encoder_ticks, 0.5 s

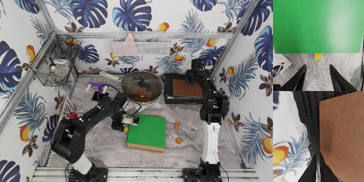R joints -1 139 132 -45 1 94, 618 -329 127, 60 -4 -80, -80 10 -60, 7. L joints -24 93 68 -59 13 69, 250 128 99, -4 -24 -97, -99 13 0, 55. Camera -122 54 902, 62 0 -78, 0 -100 1
2042,3633,3548,1536,2065,3120,7,1774,3109,2822,1371,2200,2833,55

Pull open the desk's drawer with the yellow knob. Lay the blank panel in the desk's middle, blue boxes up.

2039,3637,3557,1542,2072,3111,6,1774,3109,2822,1371,2200,2833,55
